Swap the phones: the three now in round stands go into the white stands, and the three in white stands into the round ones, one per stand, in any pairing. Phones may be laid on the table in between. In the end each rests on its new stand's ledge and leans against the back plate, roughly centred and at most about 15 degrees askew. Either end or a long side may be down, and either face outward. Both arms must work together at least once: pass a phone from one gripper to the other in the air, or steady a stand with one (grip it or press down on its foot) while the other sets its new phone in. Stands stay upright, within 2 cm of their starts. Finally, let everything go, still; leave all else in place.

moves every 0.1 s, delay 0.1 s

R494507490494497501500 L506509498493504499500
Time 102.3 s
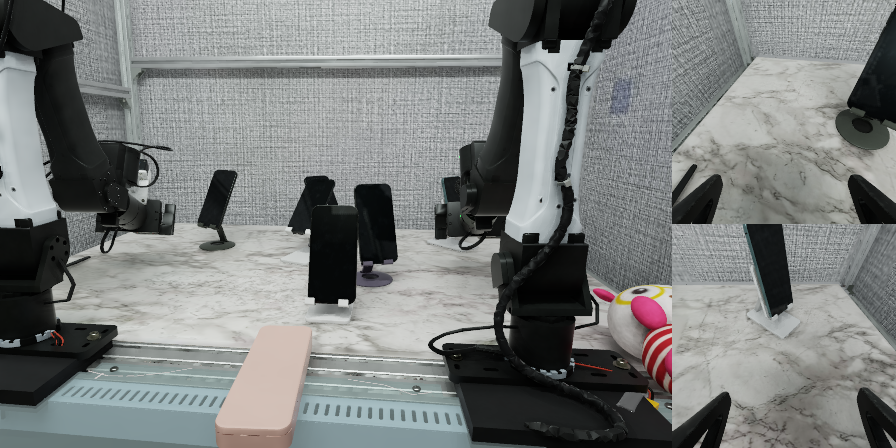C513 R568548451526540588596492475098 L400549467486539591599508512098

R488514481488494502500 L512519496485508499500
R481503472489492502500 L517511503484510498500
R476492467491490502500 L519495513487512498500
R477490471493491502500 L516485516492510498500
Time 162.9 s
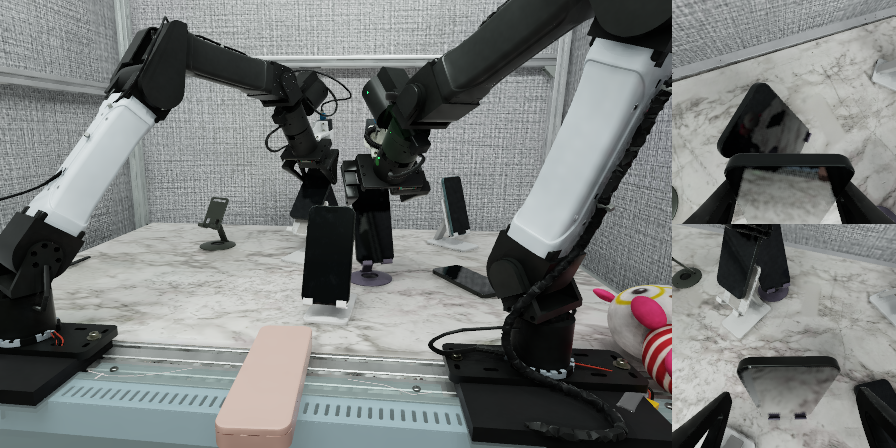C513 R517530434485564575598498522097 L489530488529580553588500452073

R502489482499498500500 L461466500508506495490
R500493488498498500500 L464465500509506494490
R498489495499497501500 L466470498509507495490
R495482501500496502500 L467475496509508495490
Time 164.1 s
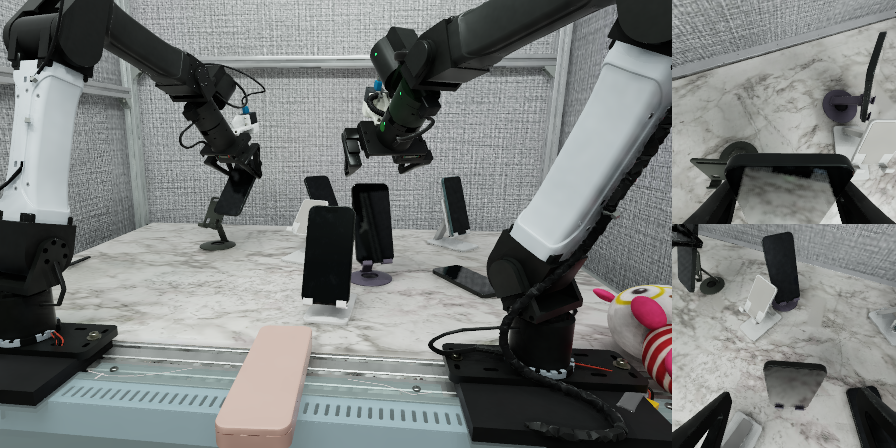C513 R515518435477564574595499530097 L447525488532576557588499452073

R485485532501492502500 L470482494509506495490
R486486527502493503500 L477481496509506496490
R484489530502492503500 L478480498510506496490
R481490536503491503500 L480481497510507496490
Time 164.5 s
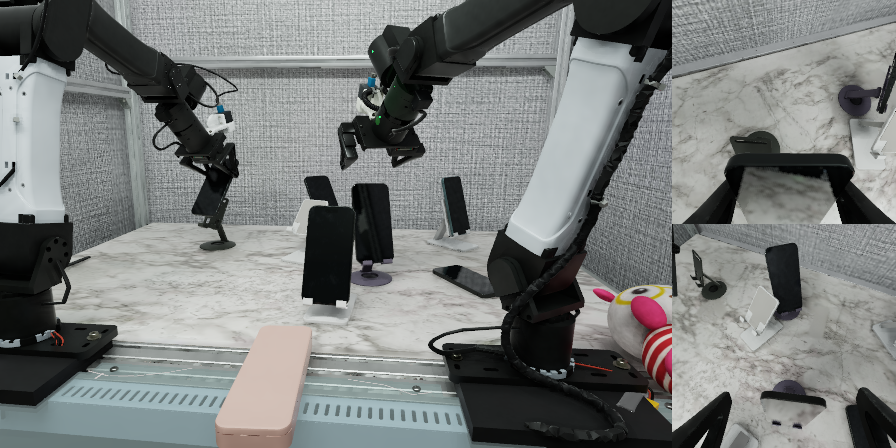C513 R513517444474566571594499535097 L434525487533574559588498453073

R479490545503490503500 L479483495510507496490
R477493548504490503500 L479482496510506496490
R477494548504489503500 L483482498510506497490
R476495546504489503500 L490482498509506497490
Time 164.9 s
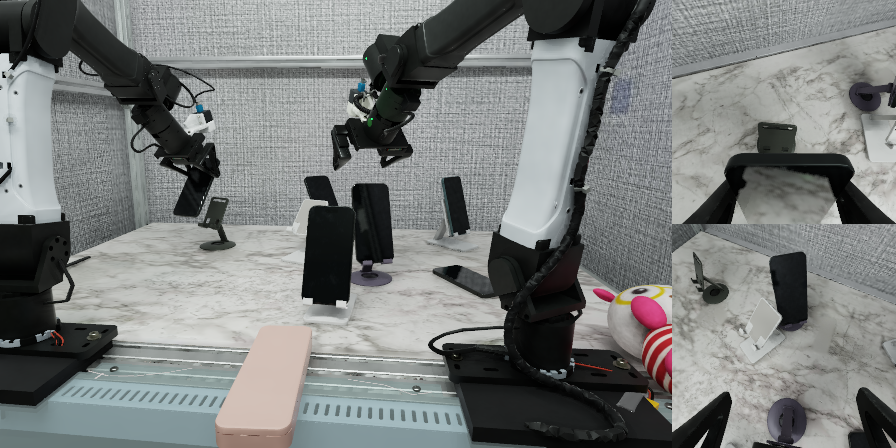C513 R509518456471567568591499540097 L425525486534572561589498454073

R477498546504490503500 L499483498508507497490
R477500546503490503500 L505484498508507497490
R478502545503490503500 L509484498507507498490
R479503546503490504500 L509484498507506498490
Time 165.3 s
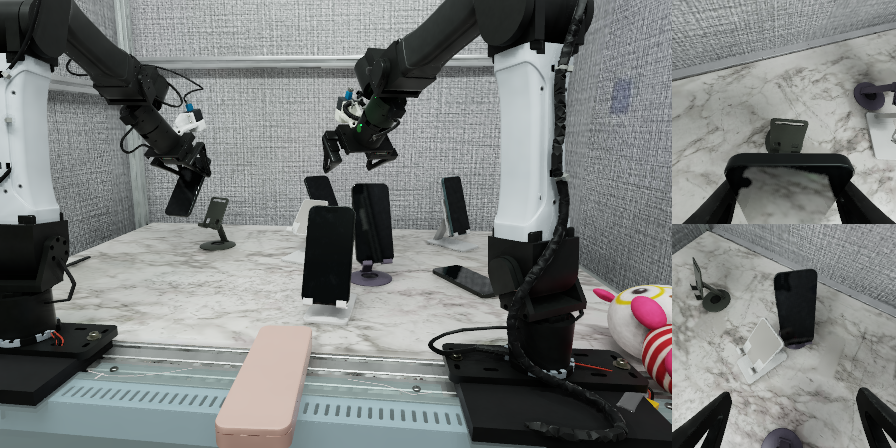C513 R504521470466568565588499547097 L423525486535571561588498453073

R479505545503490504500 L508483499507505498490
R479505544503491503500 L508483499507505498490
R483502530503493503500 L507485499506504498490
R485502525503493503500 L506490500504503499490
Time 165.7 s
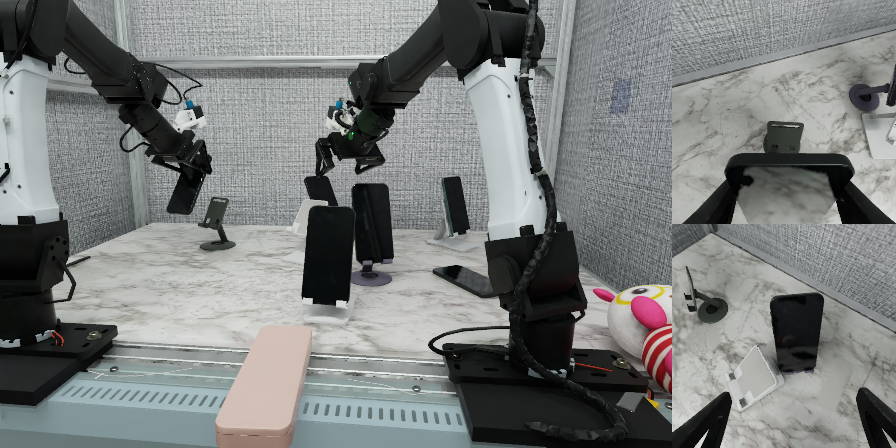C513 R499525482461567564585499552097 L424522486537568564587499450073

R487502522502493503500 L504497500
R487501526502494503500 L501502500
R489505523501494503500 L500503500
R492506515500495502500 L500503500
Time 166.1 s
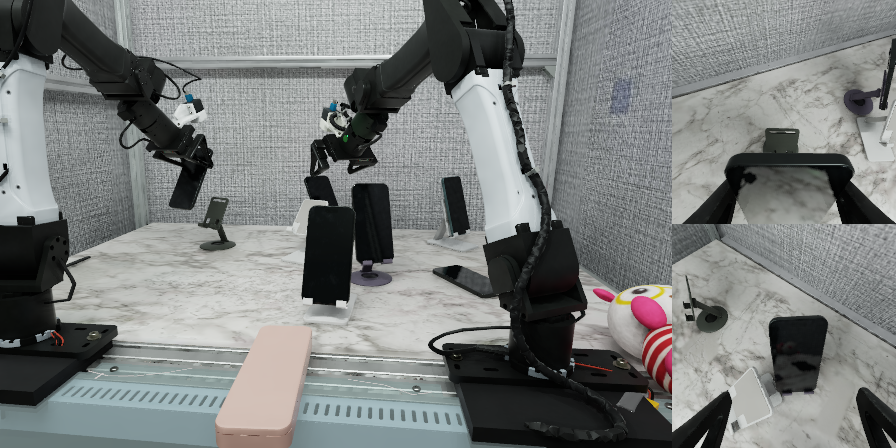C513 R496525489458565563583499556097 L424520486539566564586499449073

R492506512500496502500 L500503500
R493504512500496502500 L499503500
R493502513501496503500 L499503500
R493503513501496503500 L499502500
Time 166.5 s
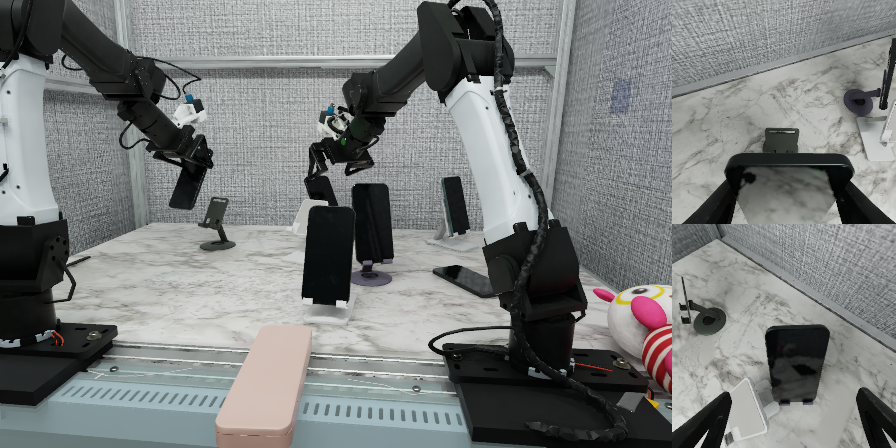C513 R495526492457565563582499557097 L424520486539566564586499449073

R494504512500497502500 L499502500
R493504512500497502500 L499502500
R494503510500497502500 L499502500
R495504506500497502500 L500502500
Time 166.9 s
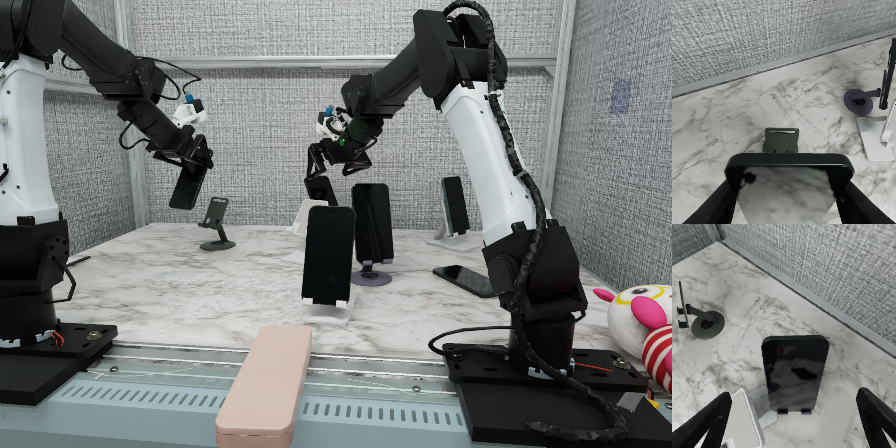C513 R494527494456565563581499558097 L424520486539566564586499449073

R496503504500497502500 L500502500
R497503504500498502500
R497503504500498502500 L499502501
R497503504500498502500 L499502500
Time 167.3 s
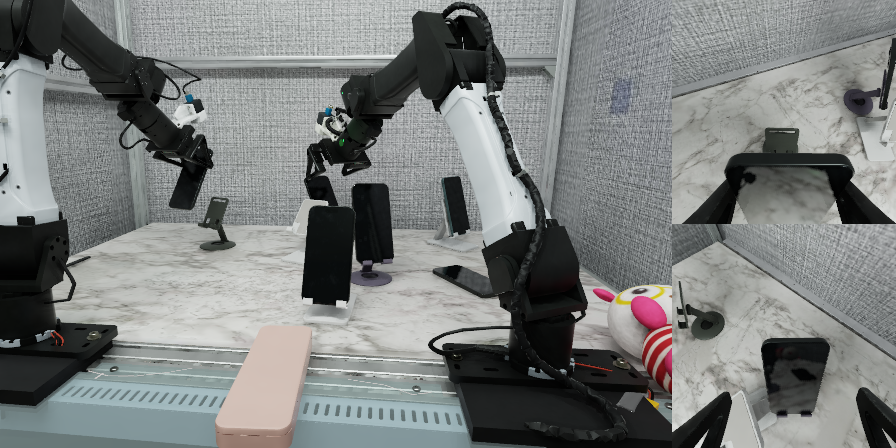C513 R494527494456565562581499558097 L424520486539566564586499449073

R497503504
R498500503
R498498502
R499495502
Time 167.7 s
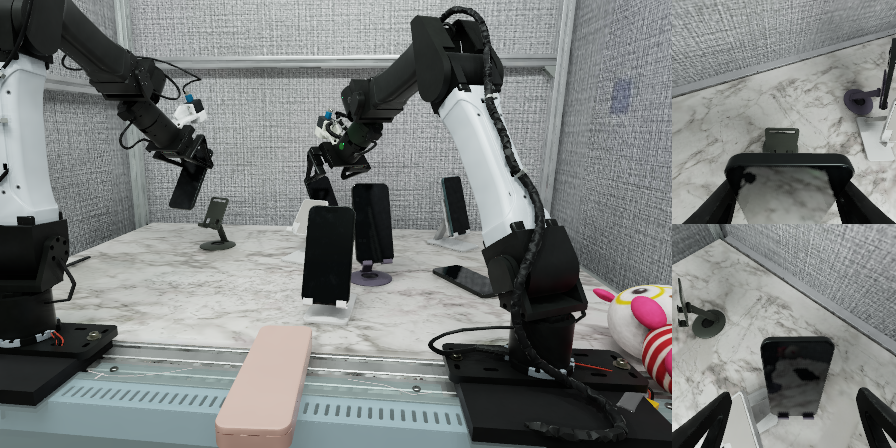C513 R494529495454565561580501560097 L424520486539566564586499449073

R499496502
R499497502
R500498501
hold
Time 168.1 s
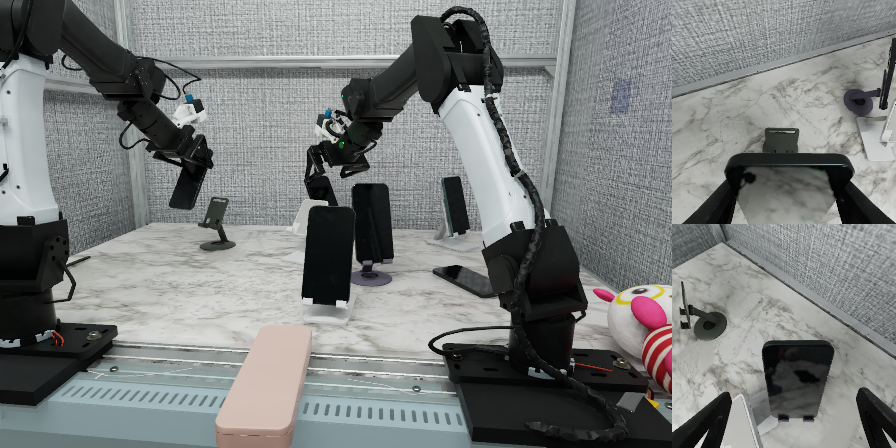C513 R493528495454564561580500560097 L424520486539566564586499449073

hold
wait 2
R495505508 L504498508502500499490
R490510517501501501500 L506494516504499498490
R486516522 L512491527506500498490
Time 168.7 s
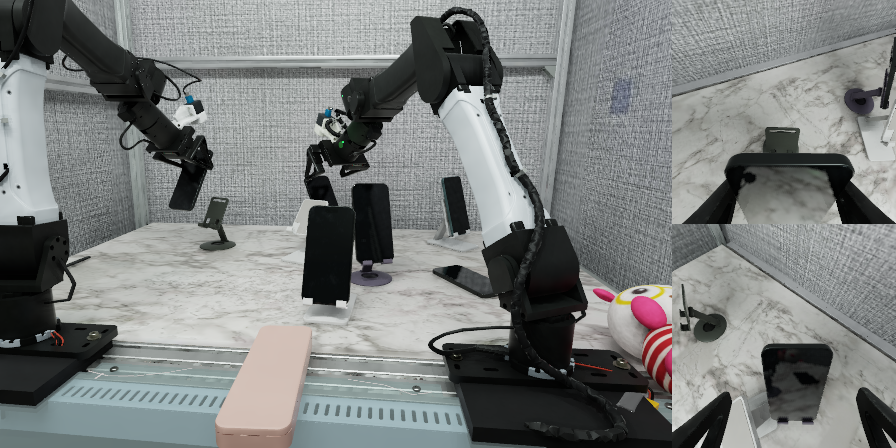C513 R492527498453562563580500560097 L424522486539567564586499449073

R483523521500501500500 L518483537508500497490
R487520514 L521477542511501497490
R489511509 L521474542512500497490
R492503503 L517480536511500498490
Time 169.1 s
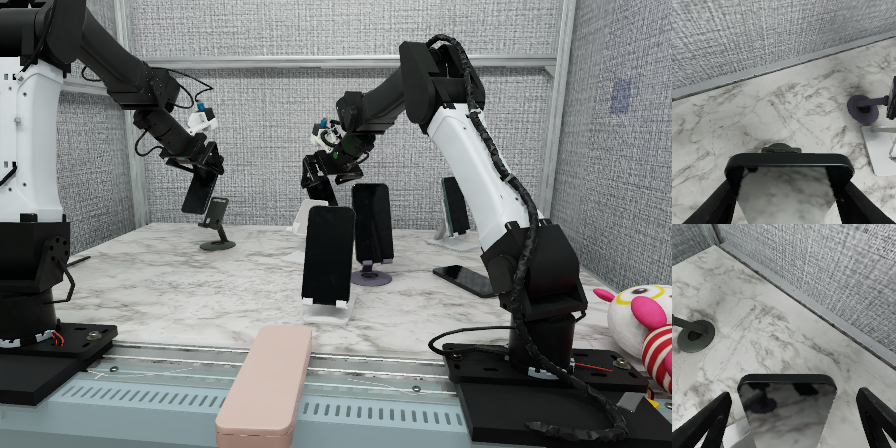C513 R490534504454563563580500560097 L430524495540565564585498448073

R493498501 L515485533509500498490
R495500499500501500495 L513490528508500498490
R495503499499501500495 L511491526507499498490
R495504499499501500494 L509491521507499499490
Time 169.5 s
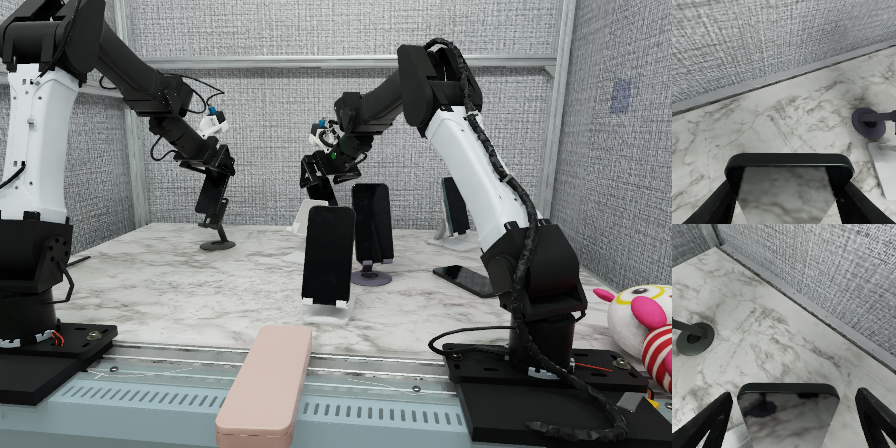C513 R489533505453562563580499560093 L434527502541564565585498448073

R495504499 L508491519508500499490
R496504499499501500495 L506492514507500499490
R497503500 L504493511507500499490
R499502501499501500486 L503496507506500499490
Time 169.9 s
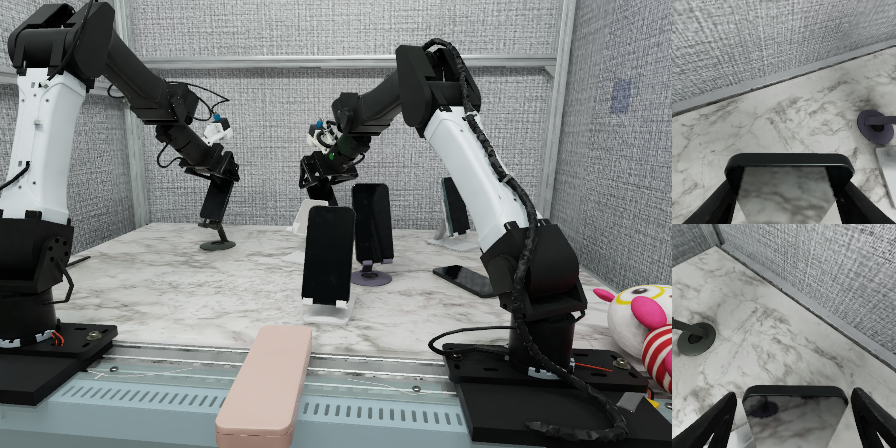C513 R488534504454562563580499560087 L435530504541564565585499448073

R501500501500501500486 L502501504505500499490
R501499500500500500486 L501506501503500499490
R501500499500500500486 L500506501
R501499499500500500486 L500503501503500499490
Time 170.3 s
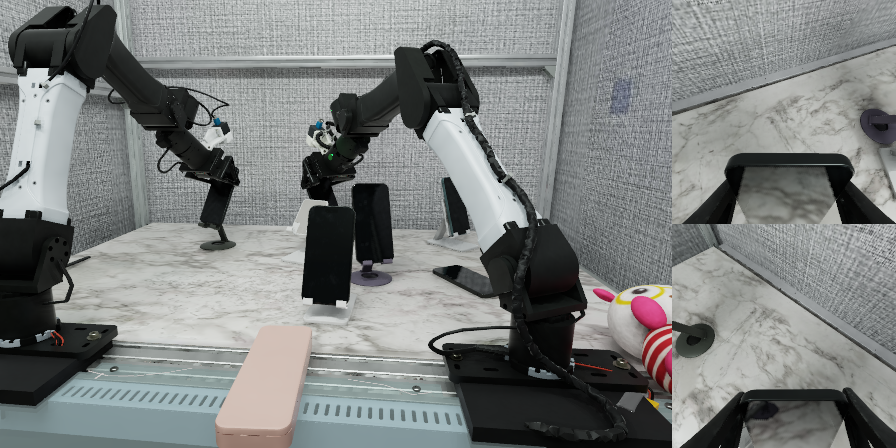C513 R488534505454562564581499559073 L434533503540564565585499448073

R500499499500500500493 L499501502504500499490
R500499499500500500493 L499501500503500500490
R500499499500500500493 L498503497
R500496500 L498504495
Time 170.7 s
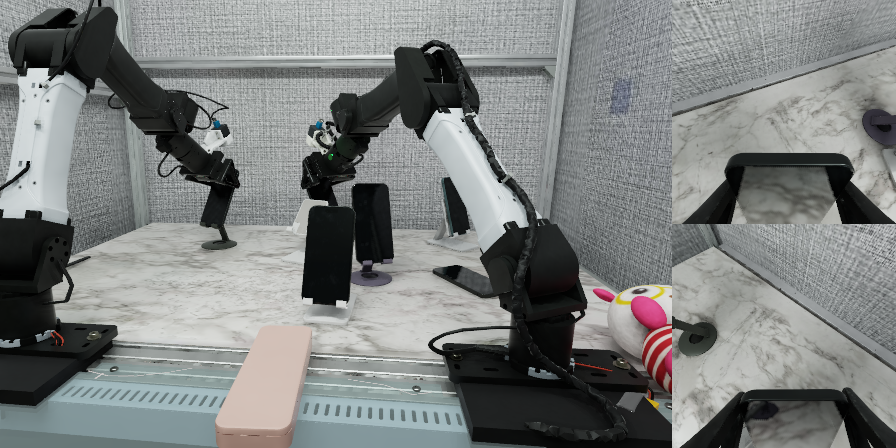C513 R488534505454562564581499559073 L435533504541561567585501448073

R499493501501500501490 L498505494
R498490502 L498505494
R498487502502500502490 L498505494
R498486503 L499505494
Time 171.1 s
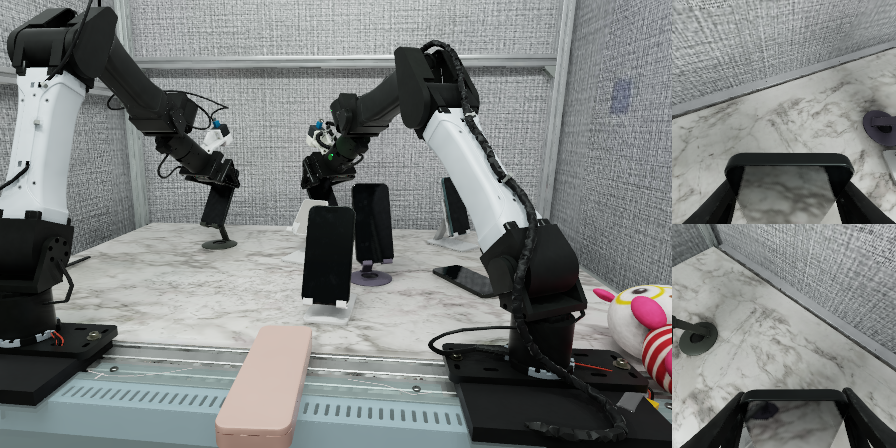C513 R488534505454562563581500559073 L435533504541561568585501448073

R497484504503499502490 L499506494
R496481505503499502490 L498506495497500501490
R496482505504499502490 L498506495497500501490
R496485504503499502490 L499506495496500501490
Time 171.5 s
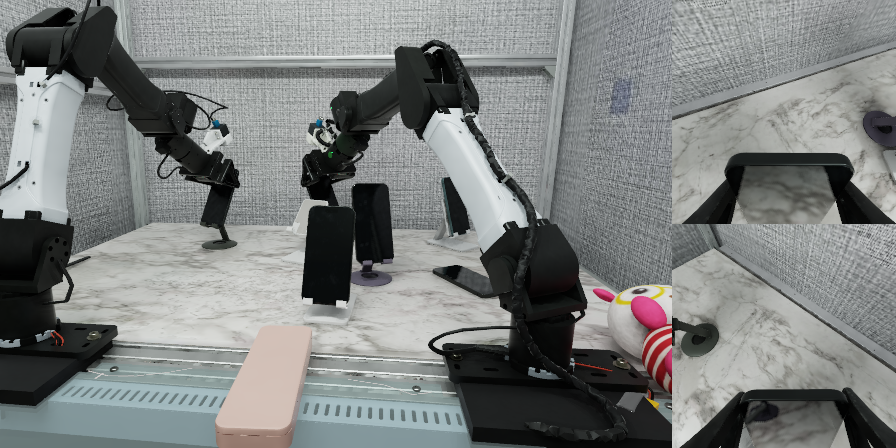C513 R488532505454561564581499559073 L435533504541560569585501448073

R497490502 L499506495496500501490
R497490502 L499505495497500501490
R497489503502499502490 L499506495497500501490
R497489503502499502490 L499505496497500501490
R497490502502499502490 L499505496497500500490
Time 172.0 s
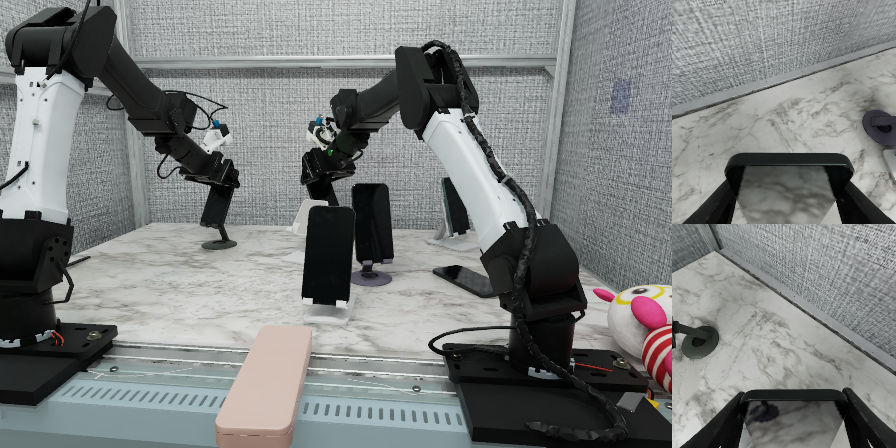C513 R487531506454561564581499559073 L435533503541561568585501448073

R498494501 L499505497
R499497500 L499505498
R499497500 L499505499
R500498501 L499504499
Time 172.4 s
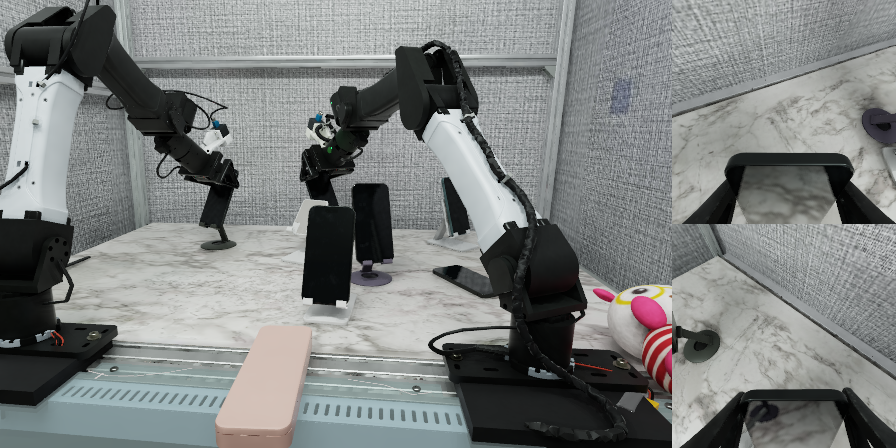C513 R487530506453560564581500559073 L434533503541561568585501448073

R500498501 L499504499
R500498501 L499504499
R500498501 L500504499
R500498501 L500504499
R500498501 L500504499
R500498501 L500504499
R500498501 L500504499
R500498501 L500503499
R499498501 L500503499
R499492502502500501490 L500503499499500500527
R498487502503500502490 L500503499499500500527
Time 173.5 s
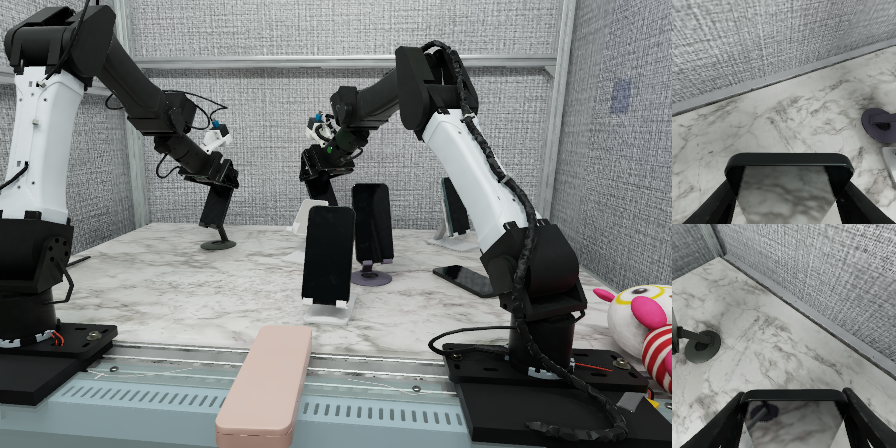C513 R487529506452560564580500559073 L434536501541565564585499448089

R495479500504498503490 L500499502501500500518
R493472497505496504490 L502484511508500500500
R499465497506492505490 L500474509510501499500
R505458498508490507490 L498472502509501499500
